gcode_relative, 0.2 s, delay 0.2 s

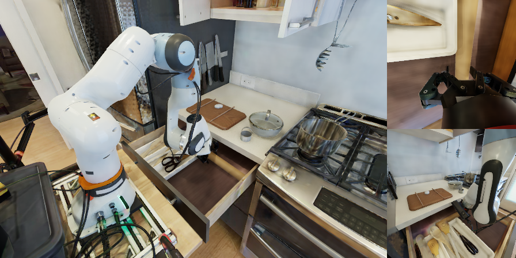R 525 26 -136, 36 1 -93, 93 -1 36, 68. Camera -47 -510 627, 52 62 -58, 75 -66 -3

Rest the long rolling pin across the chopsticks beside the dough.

G4 P0
